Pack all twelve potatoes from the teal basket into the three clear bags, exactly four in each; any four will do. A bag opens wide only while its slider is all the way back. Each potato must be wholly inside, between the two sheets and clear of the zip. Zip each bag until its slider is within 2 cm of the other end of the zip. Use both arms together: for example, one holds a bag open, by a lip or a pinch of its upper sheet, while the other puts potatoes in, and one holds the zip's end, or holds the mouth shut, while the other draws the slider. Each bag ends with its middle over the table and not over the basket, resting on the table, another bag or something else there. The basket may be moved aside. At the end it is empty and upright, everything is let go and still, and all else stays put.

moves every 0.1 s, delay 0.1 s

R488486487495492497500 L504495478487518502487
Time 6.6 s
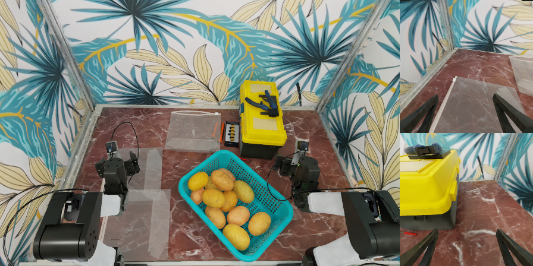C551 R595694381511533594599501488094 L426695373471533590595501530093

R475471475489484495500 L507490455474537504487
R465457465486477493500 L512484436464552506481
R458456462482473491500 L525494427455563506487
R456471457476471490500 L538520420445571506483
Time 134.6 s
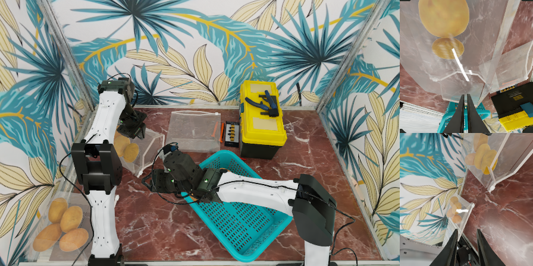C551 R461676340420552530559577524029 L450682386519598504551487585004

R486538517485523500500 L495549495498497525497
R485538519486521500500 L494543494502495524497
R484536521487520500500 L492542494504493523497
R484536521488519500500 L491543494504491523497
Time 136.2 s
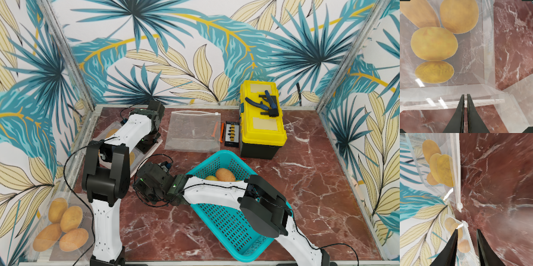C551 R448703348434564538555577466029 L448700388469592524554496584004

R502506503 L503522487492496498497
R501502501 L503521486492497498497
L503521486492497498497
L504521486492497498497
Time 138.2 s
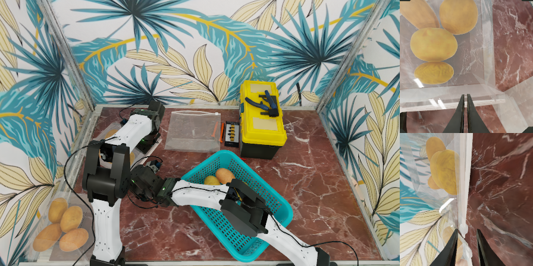C551 R437710355430556545551583476023 L448701388468592524553496585004

R500497504501500500490 L504521486491498497497
R500498503 L504521486491498497497
R500498503 L504520486491498497497
R500498503 L504520486491498497497
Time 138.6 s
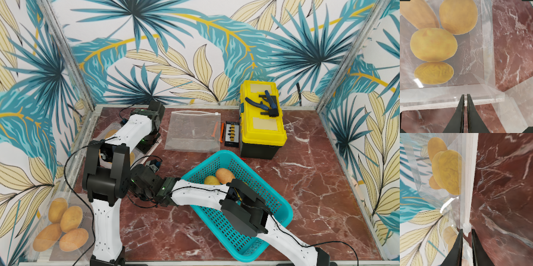C551 R437709355430556545551583477012 L448701388468592524552496585004

R505498512 L504521485491498497497
R510497522 L504521486491498497497
R515494530 L504519485489499495497
R518492536 L505518485488499492497
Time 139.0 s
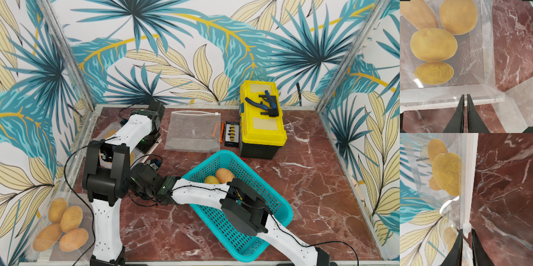C551 R438709357430556544552582477012 L448701389468591524552496585004

R521488539 L505515485484499486497
R522484539 L506512484480500480497
R523482542 L507513482482500483497
R525479545 L506514480484501488497
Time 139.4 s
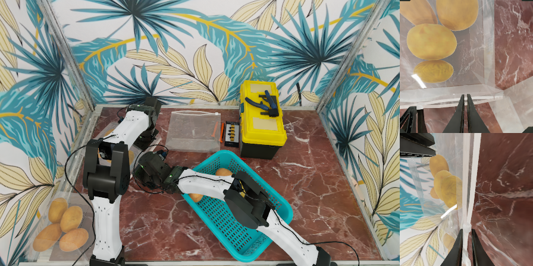C551 R442709366430557542553582478012 L448700390476595520550494586004

R521479540501504502490 L506514476485502493497
R524479547502506503490 L505514475485502495497
R526478553502506504490 L503513474486502496497
R523478549502506504490 L501512474486502497497
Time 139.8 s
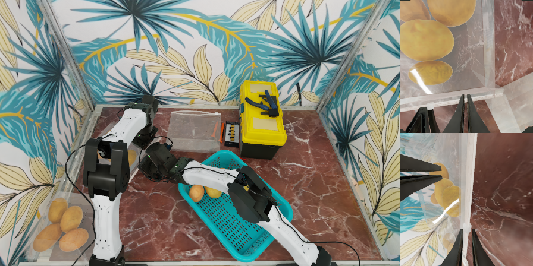C551 R447709374430559539556580479012 L449701391482596519550492586004

R525477551502506505490 L500512475486502498497
R525476551502506505490 L500511476487501499497
R521476544502505505490 L499511477488501499497
R522475546502505505490 L497511478488501500497
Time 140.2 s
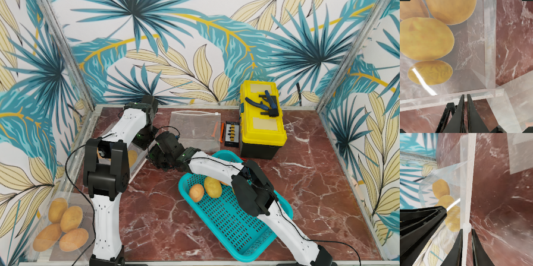C551 R454709385430559540556580478012 L450701391484597518551492586004

R523474548502505505490 L497511478488501500497
R520473543502505505490 L497511479489500501497
R522472545502504506490 L496511479489500501497
R523472546502504506490 L496511479489500501497
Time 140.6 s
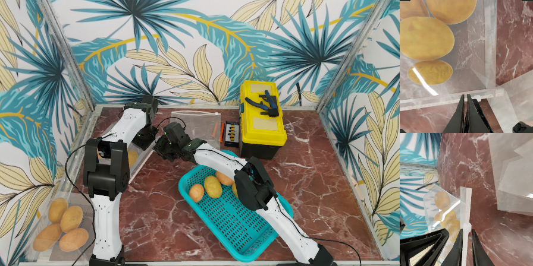C551 R459709395431560541556580477012 L450701390485597517551493586004

R521472542502504506490 L496511479489500501497
R516471532502504506490 L496511479489500501497
R510472520502504506490 L496511479489500501497
R504474512503502505500 L496511480489500501497
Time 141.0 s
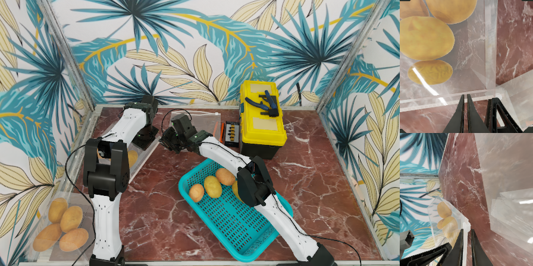C551 R464708405431559542555580476010 L450701390485597517551493586004

R502474509503502505500 L495511480490500501497
R502474509503502505511 L495511480490500502497
R502474509503502505511 L495511480490500502497
R502475509503502505509 L495511480490500502497
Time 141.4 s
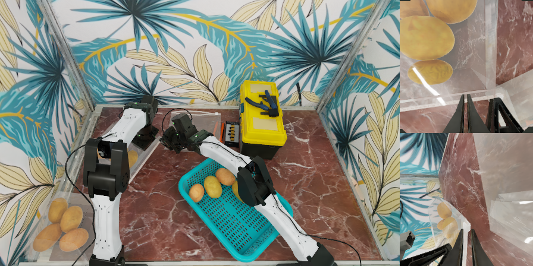C551 R464707405431559542554581476015 L450701390486598517551493585004

R502481506501502504500 L495511480490500502497
R497485499 L495511480490500502497
R493488493 L495511480490500502497
R498487486500498501505 L495511481490500502497
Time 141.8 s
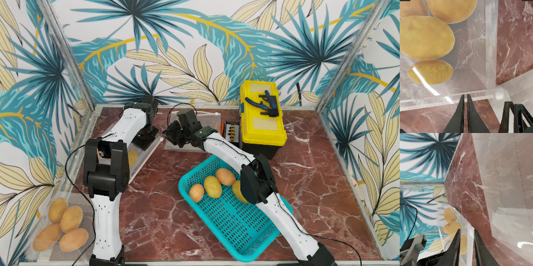C551 R468703411431556547551583476020 L450701390486598517551493585004

R504489483499498500505 L495511481490500502497
R509492482 L495511481490500502497
R505497489 L495511481490500502497
R505506491499498499506 L495511481490500502497
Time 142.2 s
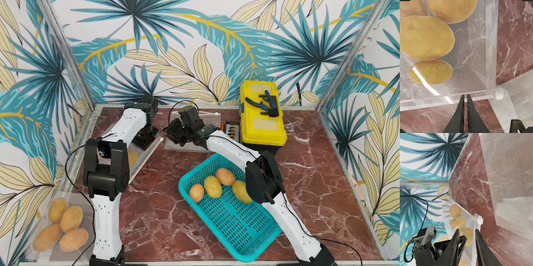C551 R470695408430554547549584477024 L450701390486598517552493585004

R506514492498498498506 L495511481490500502497
R508519490496498497500 L495511481490500502497
R508514491497499497500 L495511481490500502497
R509509492498499498500 L495511481490500502497
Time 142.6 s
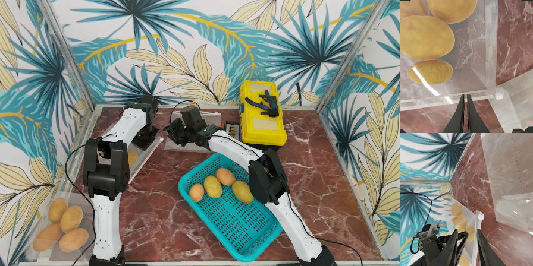C551 R471694406430554547549584477029 L450701390486598517552493585004

R509507493 L495511481490500502497
R509507494 L495511481490500502497
R506511495498499498500 L495511481490500502497
R505515496497498498500 L495511481490500502497
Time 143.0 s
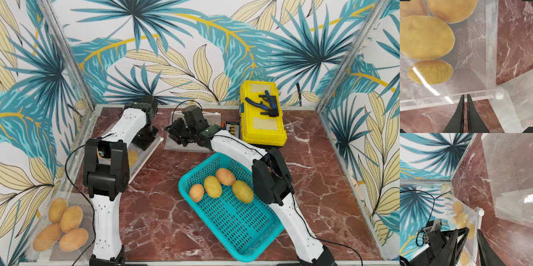C551 R473691404430553548549585478029 L450701390486598517552493585004

R504519496497498497500 L495511481490500502497
R504520496497498497500 L495511481490500502497
R502520495497498497500 L495511481490500502497
R503520495497498497500 L495511481490500502497
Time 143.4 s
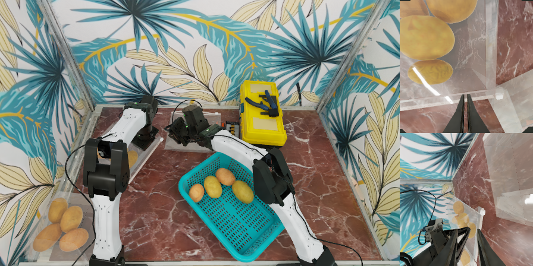C551 R473691404430552548548585478029 L450701390486598516552493585004

R502517495497498497500 L495511481490499502497
R501513497498498498500 L495511481490499502497
R501508498 L495511481490499502497
R501508499 L495511481490499502497
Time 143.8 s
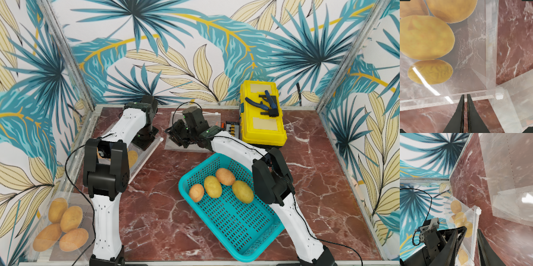C551 R473693403430554546550584478029 L450701390486598516552493585004

R501508499 L495511481490500502497
R501507500 L495511481490500502497
R501507500 L495511481490499502497
R501506500 L495511481490499502497
R501506500 L495511481490500502497
R501506500 L495511482490500502497
R501506500 L495511482490499502497
R500505500 L495511482490499502497
R500505500 L495511482490499502497
R500505500 L495511482490499502497
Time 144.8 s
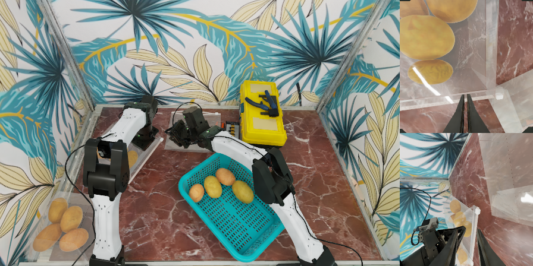C551 R473694403430555545550583478029 L450701390486598516552493585004

R500504500 L495511482491500502497
R500504500 L495511482491499502497
R500503500 L495511482490499502497
R500503500 L495511482491500502497
L495511482491500502497
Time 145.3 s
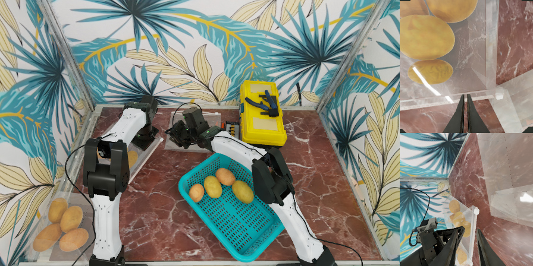C551 R473695403430555545551583477029 L450701390486598516552493585004

L495511482491499502497
L495511482491499502497
L495511482491499502497
R505478497 L490506492492509504497
R511457494 L485502501494518506497
R518440488 L480497511496526508497
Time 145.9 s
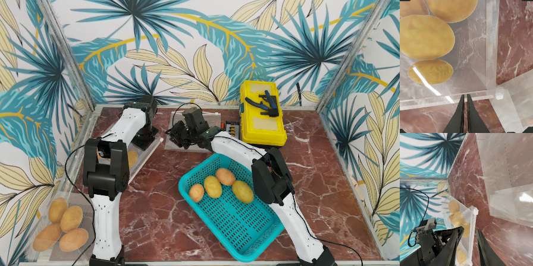C551 R474696403430557544552582476030 L450701389487598515553494585004

R522418485 L477493522499532509497
R529419475505500499522 L474491530502535510497
R534435465506500494522 L472489535505537511497
R543470452505500487540 L469489538508537511497
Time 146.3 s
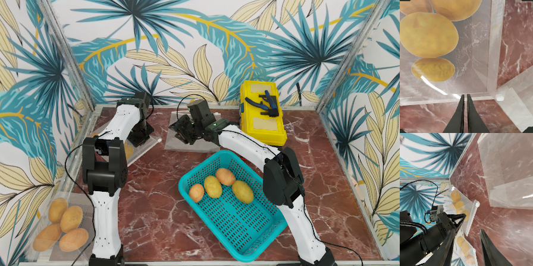C551 R480682398432558544553581475045 L444700393489598515572498570004

R550495447505501482529 L467489541511536510497
R553506442506502479529 L463490544513535510497
R550502440508501479514 L459492549516534510497
R549493442510501479508 L457493554519534509497
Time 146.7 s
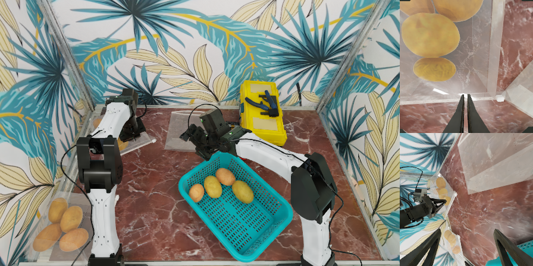C551 R497685380444571543568569474089 L434700399493598518590498545004

R551489445511501478500 L455495558520533509497
R555498446509502477500 L454497560520533509497
R555505448508502478500 L454499560520533509497
R553507451507503481500 L467500547517525509497
